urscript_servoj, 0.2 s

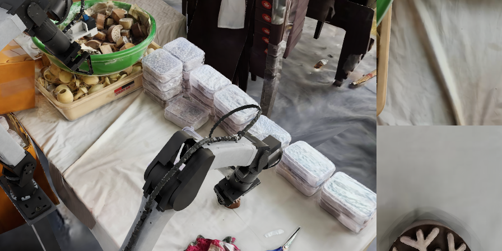R joints -2 125 95 -58 -17 -87, 425 -197 29, 5 29 -95, 100 -8 3, 76. L joints 14 78 98 -83 6 11, 281 281 302, 46 0 -89, 2 -100 1, 93. Camera -118 -596 917, 50 53 -68, 73 -68 0
servoj([-0.0365, 2.1858, 1.6583, -1.0044, -0.3028, -1.5241]) # right
rq_move(47) # right
servoj([0.2390, 1.3583, 1.7052, -1.4448, 0.1111, 0.1900]) # left
rq_move(0) # left

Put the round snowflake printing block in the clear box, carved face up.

servoj([-0.0360, 2.2040, 1.6506, -1.0022, -0.3012, -1.5238]) # right
rq_move(49) # right
